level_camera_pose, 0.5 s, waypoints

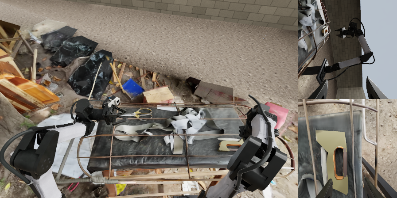R 517 705 341, 33 94 -2, -2 -2 -100, 44. L -110 595 421, 100 -2 -7, -3 -100 -7, 58. Camera 830, 1 74 67, 100 -2 0
R629676335533594498498498400044 L472649355600498493497400493058

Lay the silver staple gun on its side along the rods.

R629673336535594500497501400045 L472649355600498493498400493057
